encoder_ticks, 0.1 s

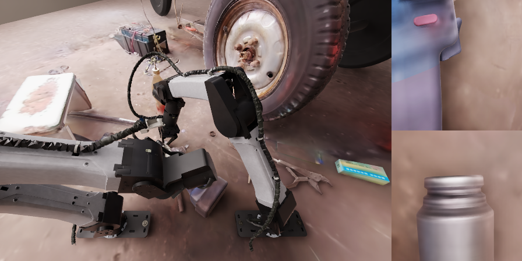R joints 42 133 108 -64 -23 -67, 296 121 45, -24 31 -92, 93 35 -12, 56. L joints -80 64 39 -44 -29 -113, 120 15 111, 53 -23 -81, 47 -72 51, 68. Camera -104 1 551, 67 -2 -75, -1 -100 2
2521,3556,3278,1323,1785,1282,56,1137,2772,2496,1545,1717,761,68

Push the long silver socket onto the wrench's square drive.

2534,3586,3286,1336,1776,1279,56,1137,2772,2496,1545,1717,761,68
